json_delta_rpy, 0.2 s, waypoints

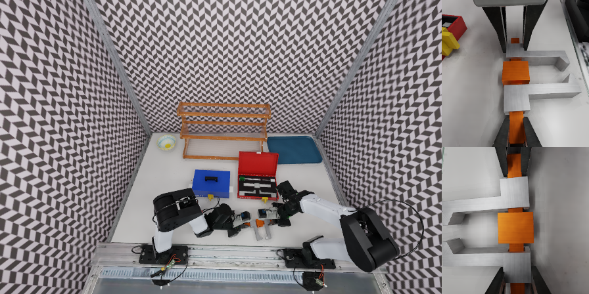R 149 -168 21, -8 41 -91, 99 13 -3, 26. L 132 -54 15, 12 -85 -52, -99 -14 0, 14. Camera -139 46 908, 64 3 -77, 3 -100 -1

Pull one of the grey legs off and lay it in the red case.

{"right": {"position": {"x": 4.8, "y": -25.6, "z": 2.1}, "rotation": {"roll": 0.6, "pitch": -0.9, "yaw": 1.7}, "grip": 0.15}, "left": {"position": {"x": -0.6, "y": 0.0, "z": 0.0}, "rotation": {"roll": 0.1, "pitch": -0.1, "yaw": -0.3}, "grip": 0.00}}
